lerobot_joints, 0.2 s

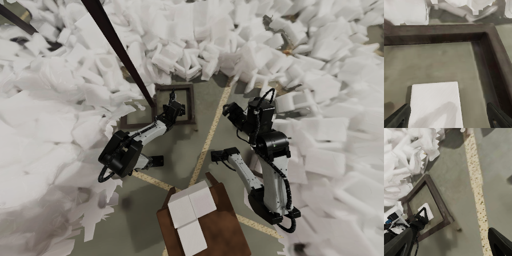R joints 7 50 65 -65 -1 50, 225 -229 274, 64 10 -76, -49 -71 -51, 93. L joints -37 98 44 9 -21 -25, 364 56 66, 74 -12 -66, -10 -99 7, 93. Camera 74 -6 772, 17 -5 -98, -8 -100 4
{"right_j1.pos": 7.4, "right_j2.pos": 49.8, "right_j3.pos": 65.3, "right_j4.pos": -64.9, "right_j5.pos": -0.7, "right_j6.pos": 50.2, "right_grip.pos": 99, "left_j1.pos": -37.4, "left_j2.pos": 98.1, "left_j3.pos": 43.9, "left_j4.pos": 9.5, "left_j5.pos": -21.2, "left_j6.pos": -24.9, "left_grip.pos": 99}

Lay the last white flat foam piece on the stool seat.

{"right_j1.pos": 7.4, "right_j2.pos": 49.8, "right_j3.pos": 65.3, "right_j4.pos": -64.9, "right_j5.pos": -0.7, "right_j6.pos": 50.2, "right_grip.pos": 100, "left_j1.pos": -36.6, "left_j2.pos": 101.4, "left_j3.pos": 43.7, "left_j4.pos": 14.0, "left_j5.pos": -24.4, "left_j6.pos": -26.1, "left_grip.pos": 100}
